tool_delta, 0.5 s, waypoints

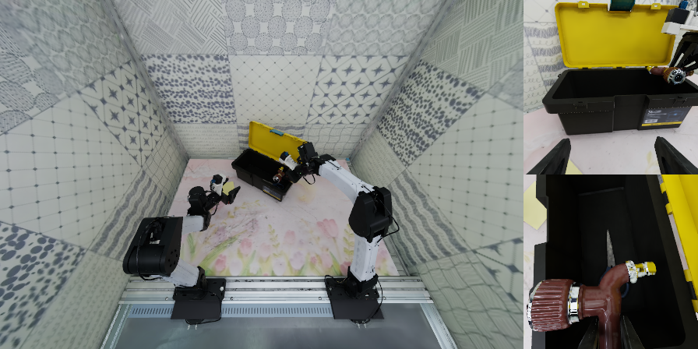R 134 644 514, -49 80 34, 64 6 76, 19. L -142 628 448, 62 10 78, 78 -1 -62, 79. Camera 802, 0 78 63, 100 -1 0

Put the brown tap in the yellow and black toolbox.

R546503508501513490481 L500500500500500500501
